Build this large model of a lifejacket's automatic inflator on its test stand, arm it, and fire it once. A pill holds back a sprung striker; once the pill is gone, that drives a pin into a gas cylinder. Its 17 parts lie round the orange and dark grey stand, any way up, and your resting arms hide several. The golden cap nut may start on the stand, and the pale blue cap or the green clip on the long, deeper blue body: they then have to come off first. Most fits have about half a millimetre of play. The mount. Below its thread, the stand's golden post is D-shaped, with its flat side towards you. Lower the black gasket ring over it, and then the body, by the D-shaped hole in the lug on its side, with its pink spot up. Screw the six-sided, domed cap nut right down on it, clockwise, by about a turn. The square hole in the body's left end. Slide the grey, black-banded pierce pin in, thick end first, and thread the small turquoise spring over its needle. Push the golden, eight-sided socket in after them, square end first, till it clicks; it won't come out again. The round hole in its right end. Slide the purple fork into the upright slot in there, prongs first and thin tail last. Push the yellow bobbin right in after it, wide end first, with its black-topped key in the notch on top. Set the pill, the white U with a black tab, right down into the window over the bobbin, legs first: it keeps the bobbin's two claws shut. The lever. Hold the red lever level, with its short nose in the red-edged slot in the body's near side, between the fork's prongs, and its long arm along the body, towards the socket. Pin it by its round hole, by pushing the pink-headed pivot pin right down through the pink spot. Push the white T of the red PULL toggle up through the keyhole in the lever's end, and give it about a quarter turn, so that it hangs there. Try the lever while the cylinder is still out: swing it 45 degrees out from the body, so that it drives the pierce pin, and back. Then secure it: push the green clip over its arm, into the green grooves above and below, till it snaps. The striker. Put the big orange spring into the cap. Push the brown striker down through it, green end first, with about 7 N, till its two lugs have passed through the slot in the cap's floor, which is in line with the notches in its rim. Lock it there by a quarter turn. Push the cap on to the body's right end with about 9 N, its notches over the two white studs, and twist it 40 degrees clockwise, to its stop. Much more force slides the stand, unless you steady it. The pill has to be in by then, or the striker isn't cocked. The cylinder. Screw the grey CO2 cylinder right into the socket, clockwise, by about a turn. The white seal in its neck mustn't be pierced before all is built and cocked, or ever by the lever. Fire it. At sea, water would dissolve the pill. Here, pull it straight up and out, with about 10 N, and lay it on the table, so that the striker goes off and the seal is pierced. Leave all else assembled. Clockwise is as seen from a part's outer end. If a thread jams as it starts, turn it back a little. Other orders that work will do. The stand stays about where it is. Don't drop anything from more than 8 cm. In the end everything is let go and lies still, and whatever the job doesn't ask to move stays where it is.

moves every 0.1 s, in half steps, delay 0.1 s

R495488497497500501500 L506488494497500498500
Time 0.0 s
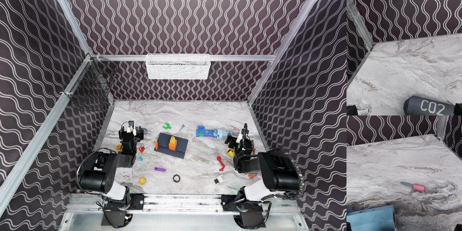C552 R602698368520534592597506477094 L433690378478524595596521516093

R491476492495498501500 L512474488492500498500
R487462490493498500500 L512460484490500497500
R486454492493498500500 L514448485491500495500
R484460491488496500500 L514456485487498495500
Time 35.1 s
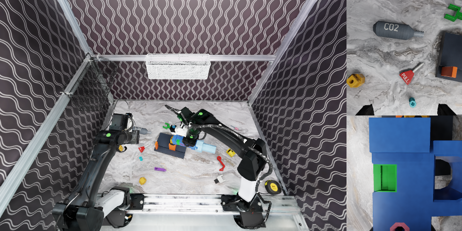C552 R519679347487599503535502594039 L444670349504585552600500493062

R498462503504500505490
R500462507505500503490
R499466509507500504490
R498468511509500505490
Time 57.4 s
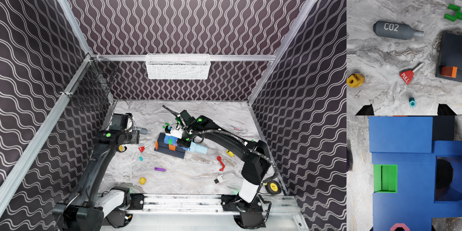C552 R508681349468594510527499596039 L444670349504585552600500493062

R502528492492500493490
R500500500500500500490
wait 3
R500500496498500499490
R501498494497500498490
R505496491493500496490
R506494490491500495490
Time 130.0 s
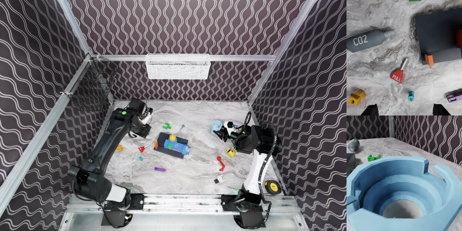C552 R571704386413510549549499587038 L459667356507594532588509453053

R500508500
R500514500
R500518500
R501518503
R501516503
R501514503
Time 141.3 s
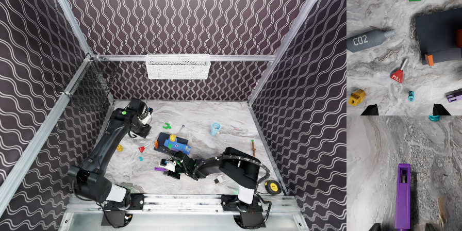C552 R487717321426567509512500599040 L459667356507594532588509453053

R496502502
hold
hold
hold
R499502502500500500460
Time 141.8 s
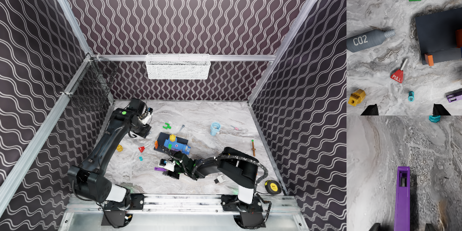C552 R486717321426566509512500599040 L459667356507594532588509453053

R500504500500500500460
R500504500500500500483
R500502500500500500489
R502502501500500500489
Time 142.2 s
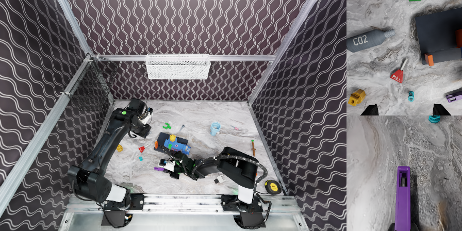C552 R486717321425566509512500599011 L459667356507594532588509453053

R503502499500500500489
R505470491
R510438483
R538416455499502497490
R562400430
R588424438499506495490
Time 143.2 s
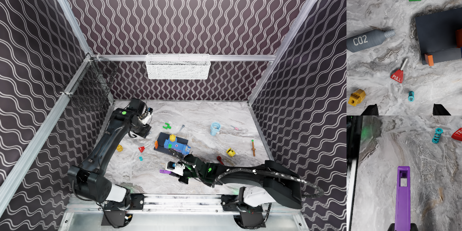C552 R499695311424563512514498599011 L459667356507594532588509453053

R593498496495508488490
R606494497495508488490
R606488497496504491490
R606494497495502488490
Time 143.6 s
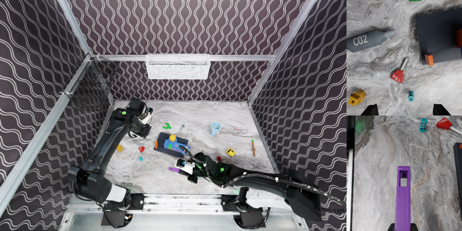C552 R512689313425564518521497598011 L459667356507594532588509453053

R605506495494500487490
R605516495492498486490
R603522495491496488490
R600524499490496489490
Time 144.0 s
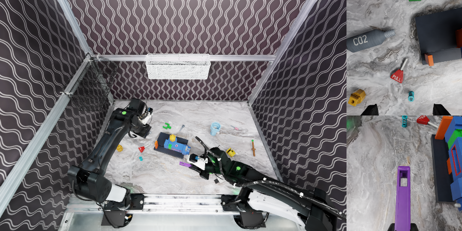C552 R527685318427564524528496596011 L459667356507594532588509453053

R574526485492492490490
R560530493491490495490
R553534508492490498490
R558538527491494499490
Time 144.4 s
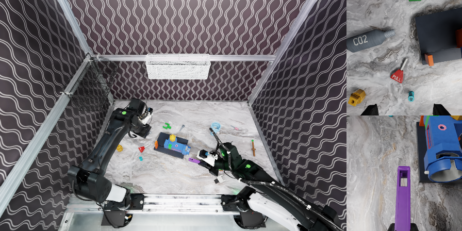C552 R538686324429566526532497595011 L459667356507594532588509453053

R541532513493492500490
R516526509496486502490
R498518511500484504490
R495518520500486504490
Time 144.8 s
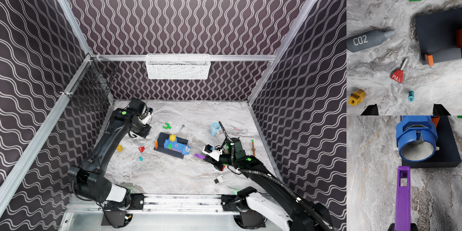C552 R544692329431568524533500594012 L459667356507594532588509453053

R496506526503490506490
R494494522507492509490
R485484517507492509490
R480484511505492508490
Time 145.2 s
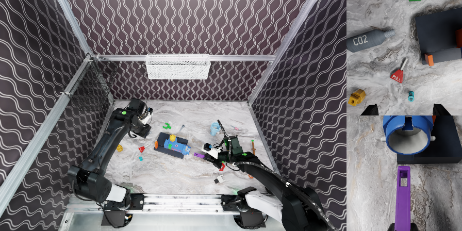C552 R544695334431568523533501595012 L459667356507594532588509453053

R477486507503492506490
R478488506503494506490
R477490503501494505490
R479490504500496504490
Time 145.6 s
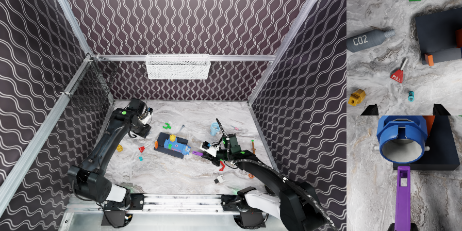C552 R541695336430567523531499595012 L459667356507594532588509453053

R485492503
R490490501
R496492500
R497492498
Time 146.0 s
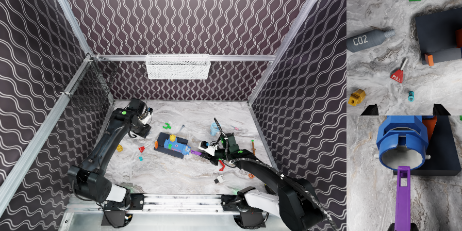C552 R540695337429566523530499595012 L459667356507594532588509453053

R498494496
R498494496
R498494496
R499496495
R499498495
R500500493
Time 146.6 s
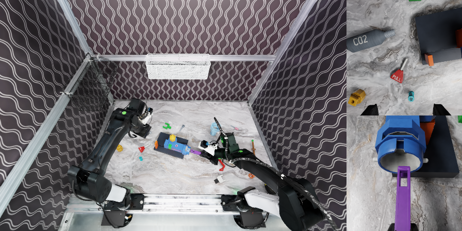C552 R539694337429566523530499595012 L459667356507594532588509453053

R500500493
R501500494
R500498496
R500498496
hold
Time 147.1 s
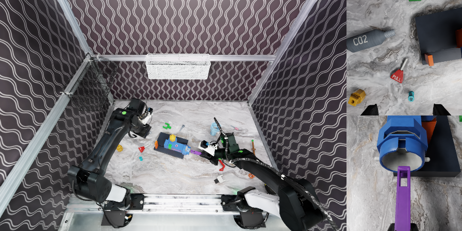C552 R540694336429566523530500595012 L459667356507594532588509453053

hold
hold
hold
hold
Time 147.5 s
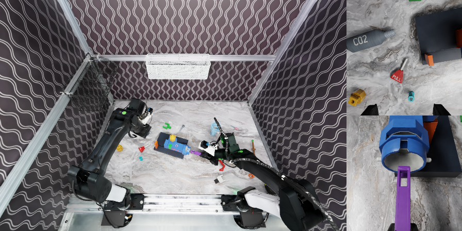C552 R539694336428566522530500596012 L459667356507594532588509453053

R494500503
R488500505
R487500506
R485500510
R484500516
R484500519
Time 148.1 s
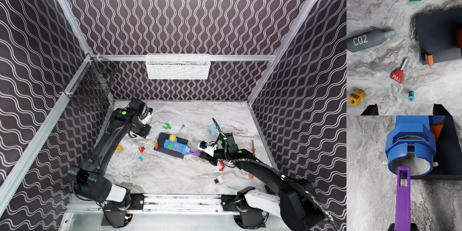C552 R537694335427566520528502596012 L459667356507594532588509453053

R485500521
R486498524504506498490
R487500522504506498490
R487500522504506498490
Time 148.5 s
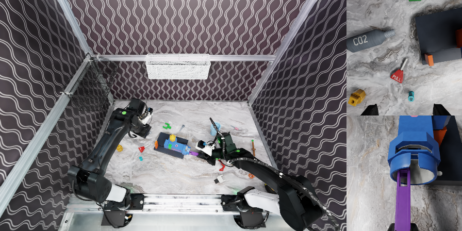C552 R535693336427566519527503596012 L459667356507594532588509453053

R487502522505506496490
R487500522506504497490
R486500524506506497490
R486500524506506497490
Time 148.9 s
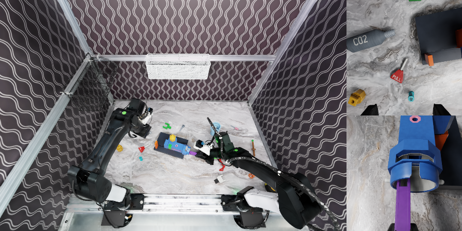C552 R532693336427566519527503596012 L459667356507594532588509453053

R486502524505506496490
R491500523504506498490
R496502523505506499490
R498502520505506499490
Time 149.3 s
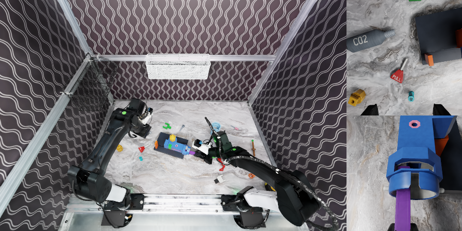C552 R531693337427566518527503596012 L459667356507594532588509453053

R499504518506506497490
R500504516505506496490
R500504516505504496490
R501504514
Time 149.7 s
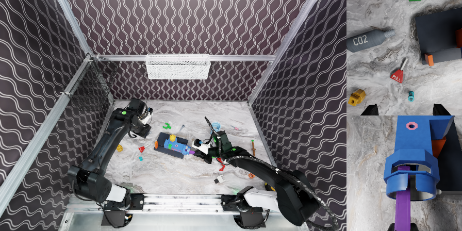C552 R531693338428566520528502596012 L459667356507594532588509453053

R500500512
R500498507
R500496504
hold
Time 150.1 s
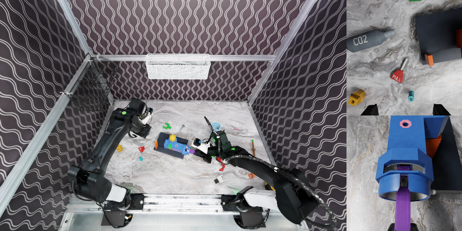C552 R531693339429567522529501596012 L459667356507594532588509453053

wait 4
R495500501502500501490
R490500506
R490500506
R489502507
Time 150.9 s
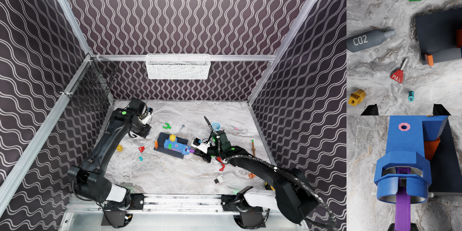C552 R530693339429566522529500596012 L459667356507594532588509453054

R488498509502502501490
R485498510
R482496510
R485496510
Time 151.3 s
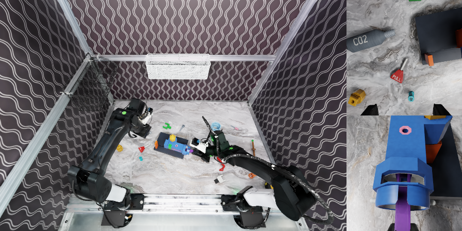C552 R528693340428566522528499596012 L459667356507594532588509453054

R484498507
R485502503497502501490
R489502503
R495500501
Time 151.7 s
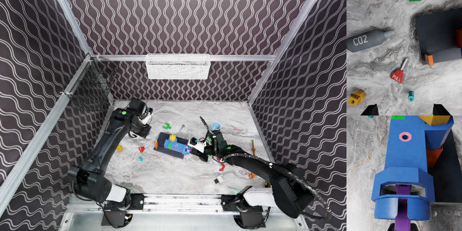C552 R526693341428566522528499596012 L459667356507594532588509453054

R497502501
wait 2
R498502499499502502514
R498502499499502502509
R505502499499502502508
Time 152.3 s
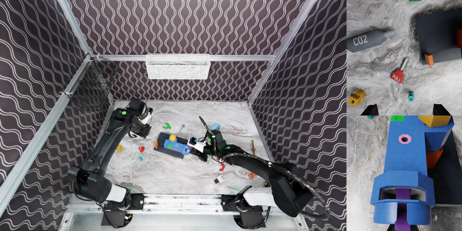C552 R525693341428566522529500596017 L459667356507594532588509453054

R512504495
R518506492
R522506490
R528506488
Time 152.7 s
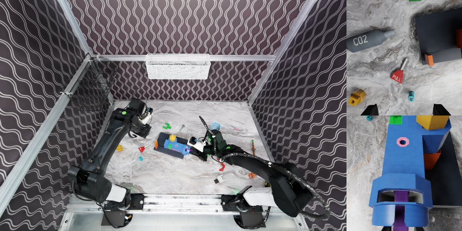C552 R526693342428566523530499595021 L459667356507594532588509453054

R524506484
R526508480
R528510479
R531510479
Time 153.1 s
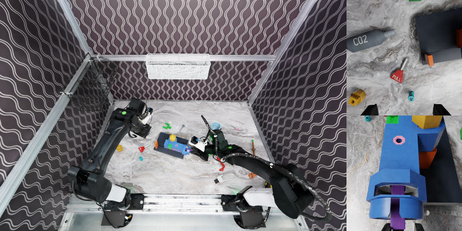C552 R527692342427565523530500595021 L459667356507594532588509453054

R534512478
R530514476
R525516477496498495479
R516518477495496497479
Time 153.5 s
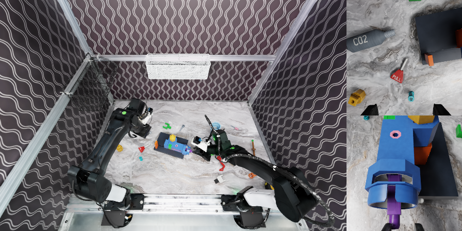C552 R530692342428565525531499595007 L459667356507594532588509453054

R507518476495496497493
R502518478495496497500
R496516479495496497500
R493516484495496497500
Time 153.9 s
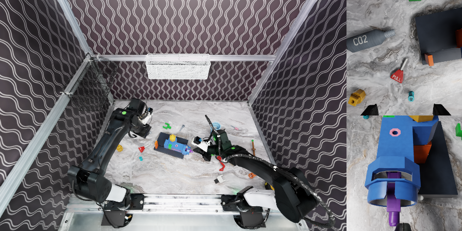C552 R530692341428565524531499595000 L459667356507594532588509453054

R489516487495498497500
R492514493
R489512496
R485508494
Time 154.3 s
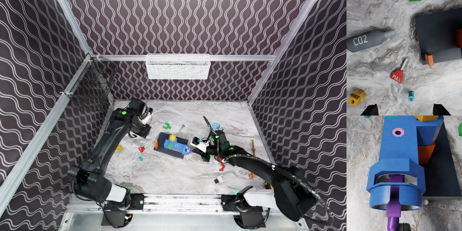C552 R529693341429566524531499595000 L459667356507594532588509453054

R483506493
R482502492
R481502493496496502500
R479500492496494502500
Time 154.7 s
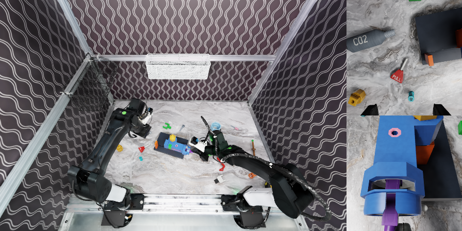C552 R527694342430567525533498595000 L459667356507594532588509453054

R483498490498492503500
R485496486498492503500
R488496486498492503500
R488496486498492503500
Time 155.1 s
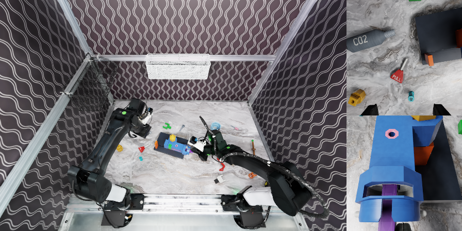C552 R527694343430567525533498594000 L459667356507594532588509453054

R488496486498492503500
R488496486498492503500
R488496486498492503500
R489496487498492503500
R500500500500500500500
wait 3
R508500498501498505500
R517500498503498511500
R525500494503496518500
R531504486502494520500
R533502483505494519500
R530496485509496517500
